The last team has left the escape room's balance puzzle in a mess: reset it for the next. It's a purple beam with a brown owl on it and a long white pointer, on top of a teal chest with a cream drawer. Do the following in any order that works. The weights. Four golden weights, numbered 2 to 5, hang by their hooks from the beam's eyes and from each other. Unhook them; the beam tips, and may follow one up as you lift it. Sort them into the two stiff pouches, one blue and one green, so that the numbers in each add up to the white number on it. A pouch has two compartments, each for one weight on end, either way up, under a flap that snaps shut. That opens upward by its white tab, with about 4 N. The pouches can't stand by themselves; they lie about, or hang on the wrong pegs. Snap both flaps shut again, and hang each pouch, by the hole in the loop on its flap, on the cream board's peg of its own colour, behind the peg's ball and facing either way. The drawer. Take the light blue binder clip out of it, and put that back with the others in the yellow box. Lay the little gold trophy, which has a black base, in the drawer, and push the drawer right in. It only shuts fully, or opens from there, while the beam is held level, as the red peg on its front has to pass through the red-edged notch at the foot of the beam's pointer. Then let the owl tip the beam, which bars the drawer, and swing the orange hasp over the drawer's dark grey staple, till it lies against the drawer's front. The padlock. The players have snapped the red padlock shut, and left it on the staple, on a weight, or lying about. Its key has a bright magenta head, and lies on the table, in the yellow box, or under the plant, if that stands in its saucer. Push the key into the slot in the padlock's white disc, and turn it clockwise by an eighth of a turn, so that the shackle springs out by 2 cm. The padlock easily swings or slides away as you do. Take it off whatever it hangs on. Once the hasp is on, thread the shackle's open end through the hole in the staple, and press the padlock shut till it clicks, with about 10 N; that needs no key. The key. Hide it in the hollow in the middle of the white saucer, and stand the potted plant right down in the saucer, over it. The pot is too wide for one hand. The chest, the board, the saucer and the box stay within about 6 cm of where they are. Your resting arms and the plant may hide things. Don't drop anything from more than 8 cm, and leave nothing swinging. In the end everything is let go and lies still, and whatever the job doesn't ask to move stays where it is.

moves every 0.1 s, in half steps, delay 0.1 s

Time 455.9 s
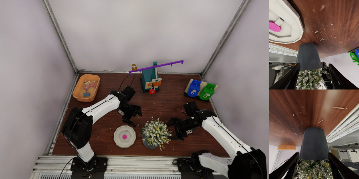C552 R549695325435575494508498400071 L508694344553582481549488586073

L504500452480492496500
L503500454480494496500
L503500456482494497500
L503498460482496497500
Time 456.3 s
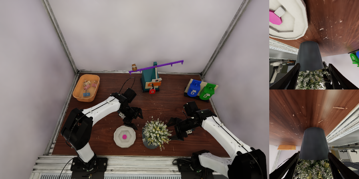C552 R549695325435575494508498400071 L509695340555580477546494589073

L501500460484496498500
L498500461484496496500
L497498464486498497500
L497496471488498497500
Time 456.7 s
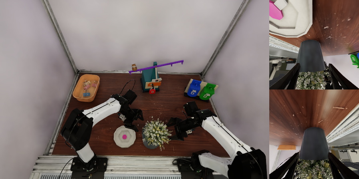C552 R549695325435575494508498400071 L510696338556579475544497590073

L497494475493500497500
L495494474492500499500
L493494474492502499500
L493496474492502499500
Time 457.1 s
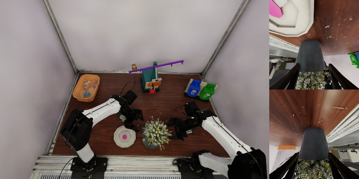C552 R549695325435575494508498400071 L511696337557578475543498590073

L493496475492502499500
L495500481493502501500
L496500490
L498502495
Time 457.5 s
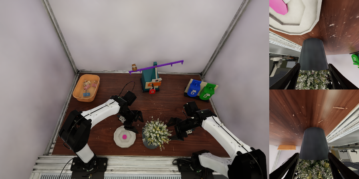C552 R549695325435575494508498400071 L510696335557577472544500590073

hold
hold
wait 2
R480516496 L516516491
R460532493 L531534482
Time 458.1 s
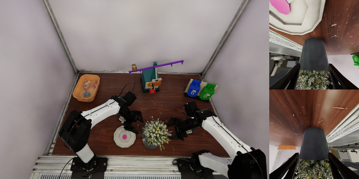C552 R549696325435575494508498400071 L510696334557577471544501590073

R454534492 L536534480
R458524503503506499500 L536528491
R468504520507508503500 L536512508504496495500
R473494524510506508500 L532506513506496491500
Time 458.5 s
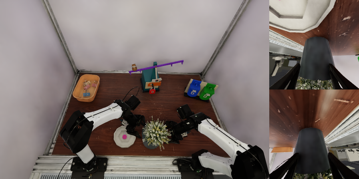C552 R543700322435576490510496401071 L514699329556577469546502589073

R478486523511504511500 L532500513504500489500
R477484519510500513500 L532496511505502487500
R477466519510500513500 L531478508503502486500
R476448518511500515500 L531460508503502486500
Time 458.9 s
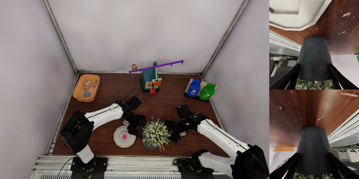C552 R542700323435575492509497400071 L516699329558576470545501589073

R476430518511500515500 L531442508503502486500
R475414520511498515500 L530424510504502484500
R475406520511498515500 L531416508507502483500
R473406519512498518500 L531410508507502483500
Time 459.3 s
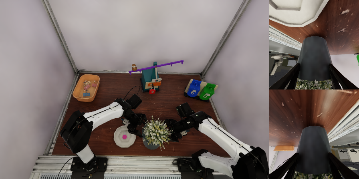C552 R542695323435576492508496400071 L516695329557577470545502589073

R473424519512498518500 L531426508507502481500
R474444517512498518500 L532444506506504481500
R474458517512498518500 L532458506506504481500
R474462517512498518500 L532462506506504481500
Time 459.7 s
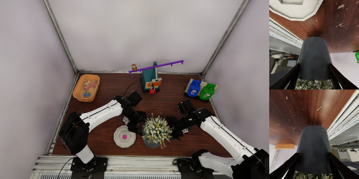C552 R542689323435576492508497400071 L516689330557577470544502590073

R474462517512498518500 L532462506506504481500
R474462517512498518500 L532462506506504481500
R474464517512498518500 L532464506506504481500
R474464517510498517500 L532464506506504481500
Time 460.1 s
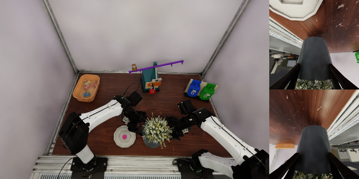C552 R542689323435576492508497400071 L516689330556577470544502590073

R474464517510498517500 L532466506506504481500
R447464524512490518500 L505464509507496481500
R420464533514482519500 L478464513509488482500
R395464542516476519500 L453466516511480483500
R385466547518474520500 L442470520516478483500
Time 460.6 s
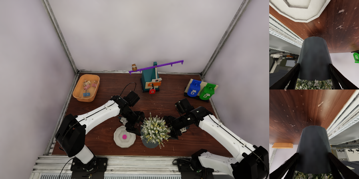C552 R537688324435575489514497401071 L511688329558577472540503591073

R412470538516482519500 L470476520514486482500
R412470538516484519500 L470478522515488484500
R405470538514482519500 L464482526515486484500
R413468534514484519500 L471486523514488486500
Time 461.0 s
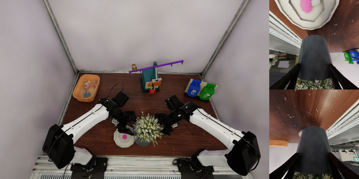C552 R527688327436575484524499403071 L501686329561577481530500595074

R404466535516480519500 L463484522514486486500
R399464533516478519500 L458486524514484486500
R408464530515480521500 L468492522513488488500
R403464528515478521500 L462490519513488490500
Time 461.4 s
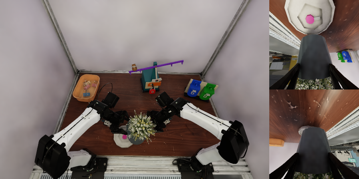C552 R517688330439576480532501405072 L491685331563577490520496598074

R403464522515476521500 L461492517513488490500
R405464522513478522500 L464494516511488489500
R409466518511478522500 L469494513509490488500
R418466511509480521500 L477494515508492490500
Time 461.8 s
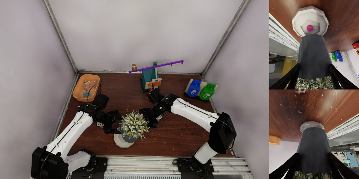C552 R508688334440577477540503408072 L482684331563577499510493599074

R419466509507480520500 L478494513506492490500
R425468505507480520500 L483494510507494488500
R431468500506482522500 L487494510507496488500
R442468499504484521500 L498494510505500487500
